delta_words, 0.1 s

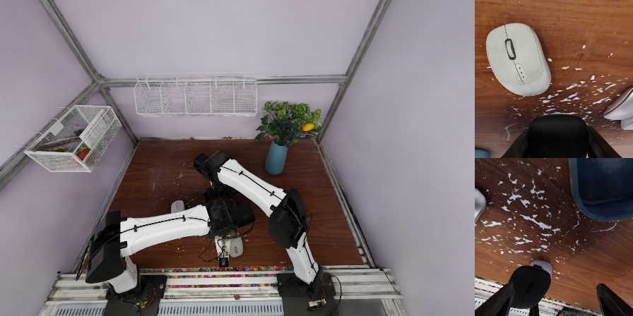R -52 656 317, 5 100 2, 85 -5 53, 83. L -59 697 213, -6 97 22, -100 -4 -9, 55. Camera 798, 0 78 63, 100 0 0

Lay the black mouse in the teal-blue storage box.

R right 3 up 13 near 22 tipnear 4 cw 14 tipleft 2 open 1 L right 7 up 10 away 2 tipaway 1 cw 1 tipright 2 close 19
